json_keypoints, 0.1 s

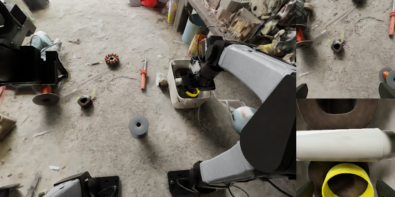R 351 -240 94, 17 1 -99, 0 -100 -1, 83. L 272 232 310, 48 -1 -88, 0 -100 1, 92. Camera 58 -2 550, 49 -6 -87, -7 -100 3
{"right": {"points": [330.9, -241.0, 212.5, 351.3, -188.8, 94.6, 351.6, -291.7, 94.0]}, "left": {"points": [214.5, 233.0, 414.8, 272.7, 176.2, 310.2, 272.2, 288.4, 309.2]}}

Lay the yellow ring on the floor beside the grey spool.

{"right": {"points": [331.1, -241.3, 212.6, 351.3, -190.6, 94.7, 351.6, -289.9, 93.9]}, "left": {"points": [214.4, 233.0, 414.9, 272.6, 176.2, 310.4, 272.2, 288.4, 309.4]}}
